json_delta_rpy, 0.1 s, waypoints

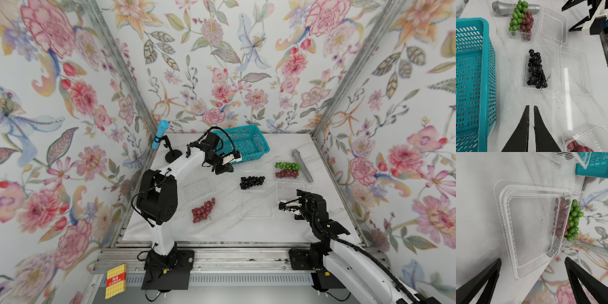R 242 -293 54, 73 -7 -68, 67 -5 74, 92. L 369 40 140, 5 -67 -74, -100 -8 1, 6. Camera -58 59 797, 64 0 -77, 0 -100 0

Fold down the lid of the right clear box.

{"right": {"position": {"x": 20.8, "y": -0.8, "z": 23.2}, "rotation": {"roll": 0.2, "pitch": -0.4, "yaw": -0.4}, "grip": 0.99}, "left": {"rotation": {"roll": 0.1, "pitch": 0.2, "yaw": 0.0}}}
